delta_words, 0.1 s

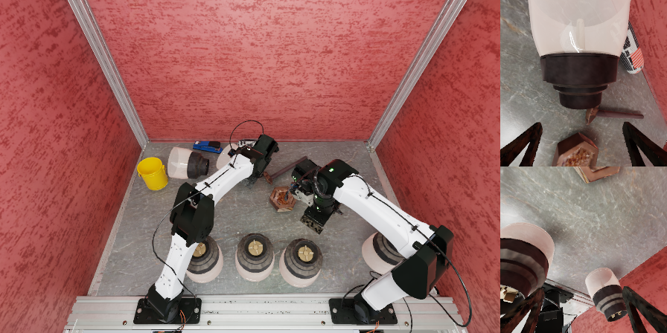R 238 693 353, 22 97 10, 65 -22 73, 94. L 21 761 587, -3 85 53, 57 -42 71, 94. Camera 882, 1 78 62, 100 -1 0

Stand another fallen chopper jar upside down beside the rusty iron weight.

R right 0 tipaway 0 close 1 L left 6 down 35 away 23 tipnear 1 tipleft 1 open 1
